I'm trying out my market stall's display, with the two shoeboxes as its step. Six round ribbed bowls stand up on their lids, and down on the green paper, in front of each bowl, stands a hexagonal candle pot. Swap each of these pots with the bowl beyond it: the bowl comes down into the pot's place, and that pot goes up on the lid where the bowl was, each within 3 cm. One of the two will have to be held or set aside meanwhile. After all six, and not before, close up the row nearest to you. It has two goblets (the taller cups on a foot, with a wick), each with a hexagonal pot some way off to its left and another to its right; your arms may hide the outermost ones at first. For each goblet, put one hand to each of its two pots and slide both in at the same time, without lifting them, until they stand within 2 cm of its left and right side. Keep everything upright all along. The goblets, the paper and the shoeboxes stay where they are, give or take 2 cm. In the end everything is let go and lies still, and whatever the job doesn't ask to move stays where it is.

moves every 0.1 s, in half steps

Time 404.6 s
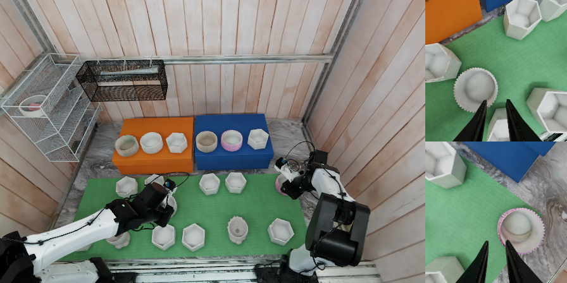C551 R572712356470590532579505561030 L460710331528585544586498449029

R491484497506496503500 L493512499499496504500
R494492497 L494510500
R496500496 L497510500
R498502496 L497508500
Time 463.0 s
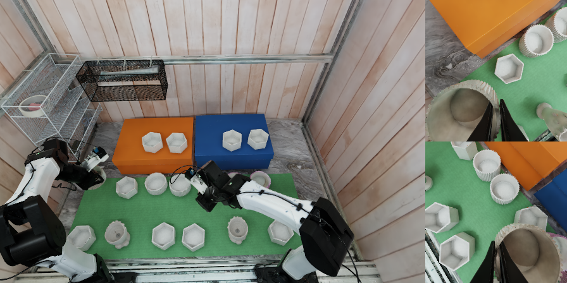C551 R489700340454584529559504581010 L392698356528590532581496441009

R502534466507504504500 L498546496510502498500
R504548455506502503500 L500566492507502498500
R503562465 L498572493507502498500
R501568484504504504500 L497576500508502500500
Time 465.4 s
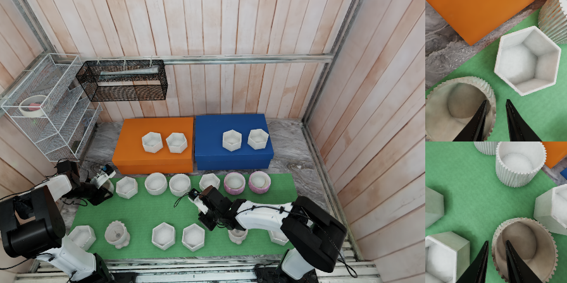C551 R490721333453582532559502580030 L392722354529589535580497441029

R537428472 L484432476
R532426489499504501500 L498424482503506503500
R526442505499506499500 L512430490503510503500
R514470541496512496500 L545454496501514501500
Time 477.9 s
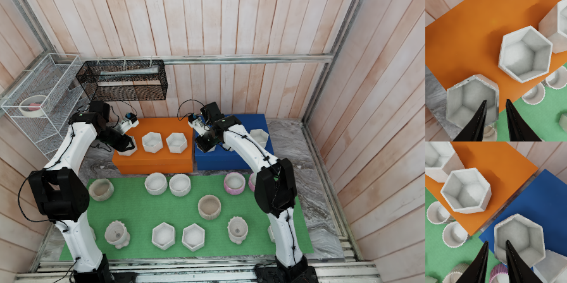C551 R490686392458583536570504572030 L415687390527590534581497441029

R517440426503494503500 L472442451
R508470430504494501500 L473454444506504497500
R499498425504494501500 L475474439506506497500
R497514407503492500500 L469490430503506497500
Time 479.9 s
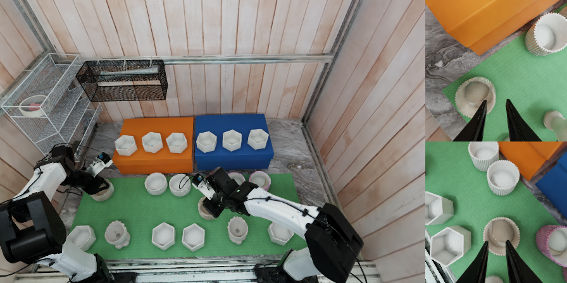C551 R495706337454584529559505581030 L392707355527591531582495443029

R499504460507504504500 L488504478513508498500
R496496475509504505500 L492498485513508498500
R495496485509504505500 L497494486513508498500
R497496489509504505500 L497490489513508498500
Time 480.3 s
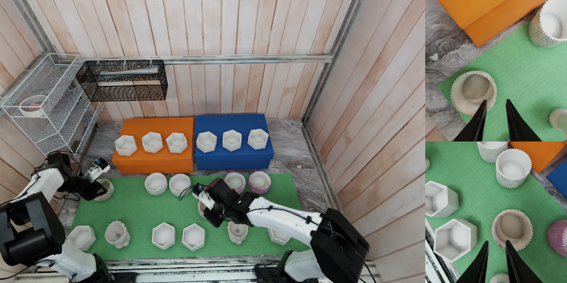C551 R495709331453584528558505581030 L390710352527591532582496442029

R497496492507504504500 L500490489511506497500
R497496494507504504500 L501490490511506497500
R496494496507504504500 L501488490511506497500
R497494494507504504500 L501488490511506497500
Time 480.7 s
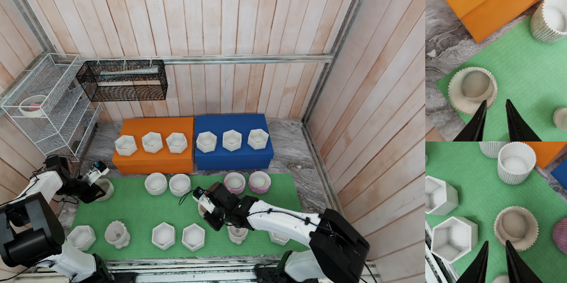C551 R495711329453584528558505581030 L388712351527591532581496442029

R496494493507504504500 L503488491510506498500
R496492496507504504500 L504486493508506497500
R497486500507504504500 L507482496508506497500
R496482504507504504500 L507482496508504497500
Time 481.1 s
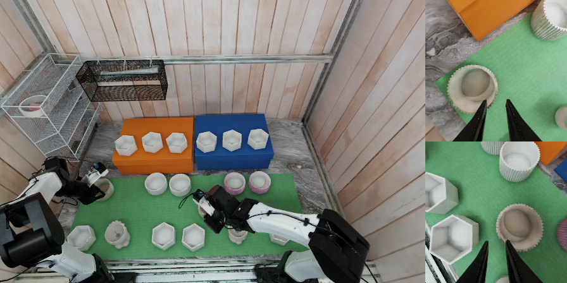C551 R495713328453584528558505581030 L388713350527590533581497441029

R496482504507504504500 L507482496508504497500
R497482503507504504500 L507482496508504497500
R497484503507502504500 L507480496508504497500
R499486501506502503500 L507482498508504497500
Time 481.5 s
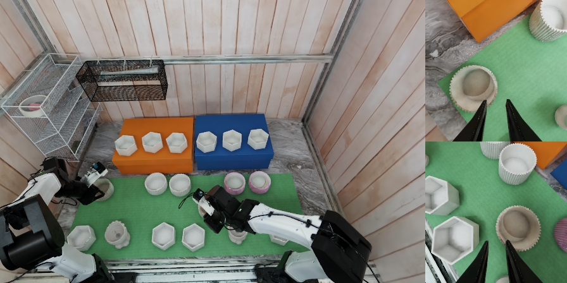C551 R495711328452582531559504581030 L388711350528589535580498441029

R500492503 L507490498504502496500
L506500497
L504504496
L501504496
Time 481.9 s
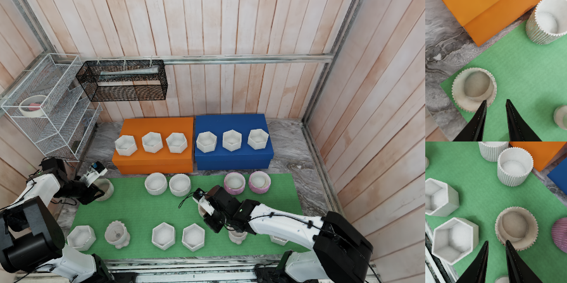C551 R495711328452582532559503581030 L388710350529588537580499440029

L500502497
hold
hold
hold
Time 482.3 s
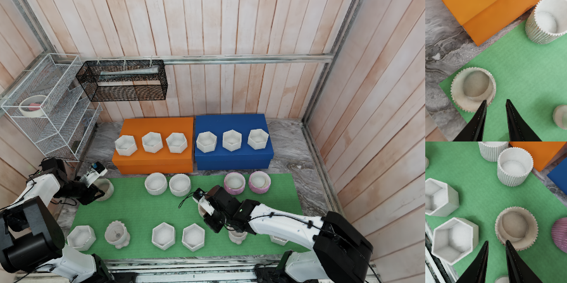C551 R495711328452582532559503580030 L389710350529588536580498440029

hold
R492506506 L500512506
R485514510 L500520511
R472528521 L505538518
R466540528 L508554524
R461540530 L509556528
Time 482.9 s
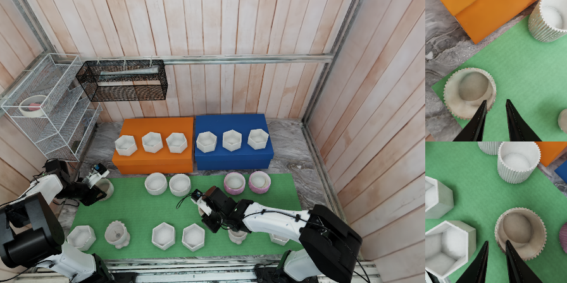C551 R493717330455584530559503580030 L389715351531589535580496440029

R460530531 L511550529
R463516531504500507500 L507538528
R468512525503500506500 L504532525
R475506518 L499522518
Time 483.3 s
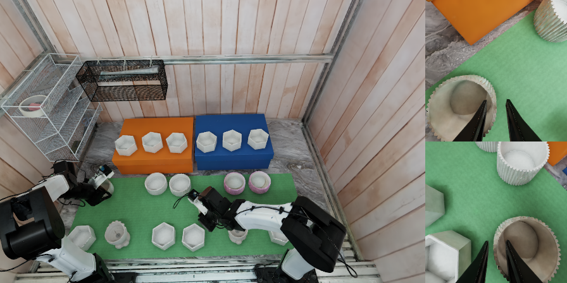C551 R490721333454583532560502580030 L391721353531588535579496439029

R481500515 L499516513
R485498510502498504495 L499510510499498504495
R488496510502498504495 L500510506497498503495
R488498510500498503490 L500510506497498503490
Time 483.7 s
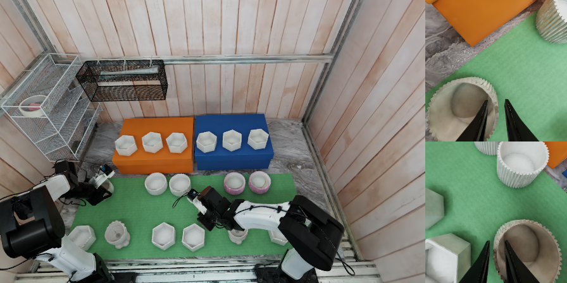C551 R489721333453582532560502580026 L391721354531588536579497439025

R490500507500500500490 L499510504497498503490
R492500506500500500490 L497508503497498503490
R494500503500500500491 L497506503499498504492
R499500501500500500493 L497504500499498501493
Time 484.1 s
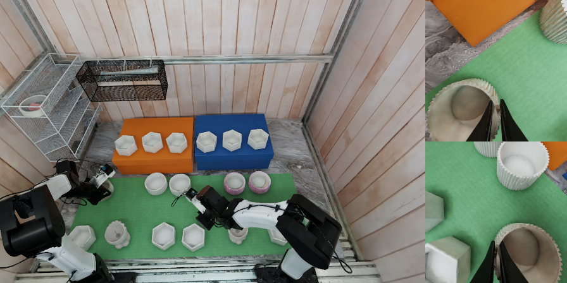C551 R488721334453582532560502580010 L391722355529588536580498440009

R499500501500500500495 L500504497497500500495
R499500501500500500495 L500504497497500500495
R499500501500500500495 L500504497497500500495
R500500500500500500505 L500504497497500500495
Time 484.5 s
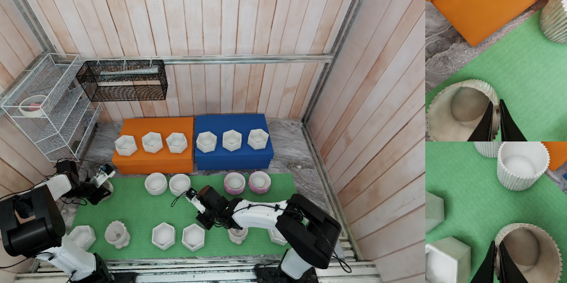C551 R488721334453582532559503580010 L391722355529589536580498440009

R500488500 L500492497497500500505
R500478500 L500482497
R500462500 L499466499
R500448500 L497450500
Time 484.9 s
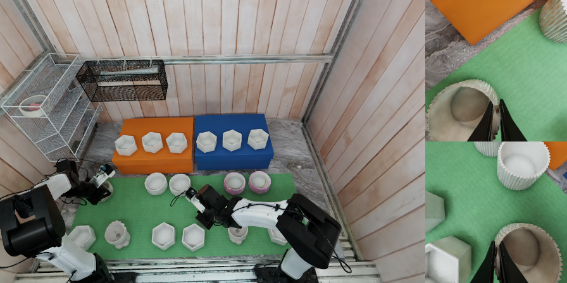C551 R488720334454583531560503580010 L391721354529590533580496440009

R500434500 L499436504
R500428500 L499424510507500501500
R501432499 L499416513511500502500
R504438498 L499412513514502502500
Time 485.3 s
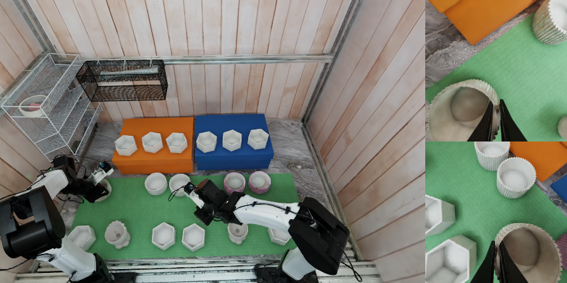C551 R487711335453583532560503580010 L391716353530591530581493441009

R507456496 L499426513514502502500
R507470496 L499444513513502501500
R507480496 L500458511513502501500
R503482497 L499460513514502502500
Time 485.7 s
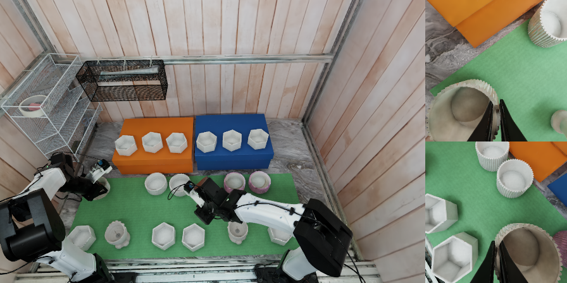C551 R488709334455584531560503580010 L391713353530591530581493441009

R500478500 L498460517514502502500
R499480501503500506500 L498460517514502502500
R497484503 L498462517514502502500
R497492503 L499472513511502502500
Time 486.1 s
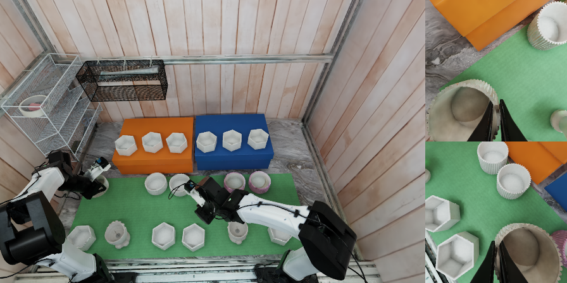C551 R488707334453583532559503580010 L390709354528590534581497441009

L502486507507502498500
L503496506
L503500503
L503500503
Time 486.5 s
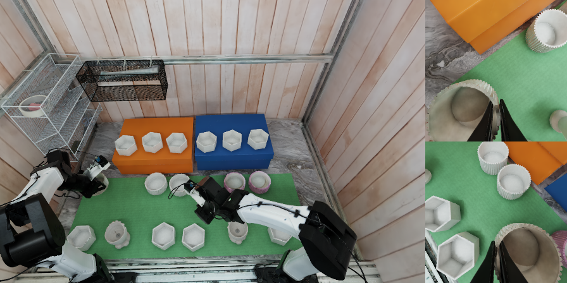C551 R488707334453582532559503580010 L391708355529589535580497441009

hold
hold
hold
hold
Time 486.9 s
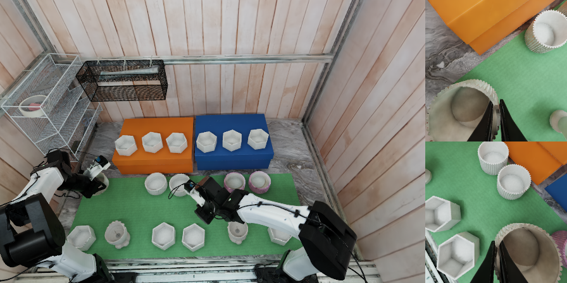C551 R488707334453582532559503580010 L391707355529589536580498440009

hold
L499504501
hold
hold
L500504500
L500504500
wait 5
R500492508 L506488500
R501482520 L514476500500502500500
